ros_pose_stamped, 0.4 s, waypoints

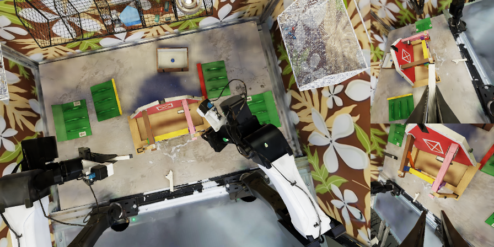R 247 -145 253, 13 48 -87, 43 -81 -39, 26. L 233 167 278, 2 -75 -66, -97 14 -19, 12. Camera 248 -70 867, 8 -2 -100, -21 -98 0
right_pose: {position: {x: 0.2467, y: -0.1445, z: 0.2529}, orientation: {x: -0.945, y: -0.201, z: -0.116, w: 0.230}}
right_gripper: {position: 0.0257}
left_pose: {position: {x: 0.2332, y: 0.1669, z: 0.2785}, orientation: {x: 0.567, y: -0.713, z: 0.331, w: 0.247}}
left_gripper: {position: 0.0115}

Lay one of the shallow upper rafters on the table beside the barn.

right_gripper: {position: 0.0249}
left_pose: {position: {x: 0.2326, y: 0.2193, z: 0.1100}, orientation: {x: 0.664, y: -0.664, z: 0.251, w: 0.234}}
left_gripper: {position: 0.0000}
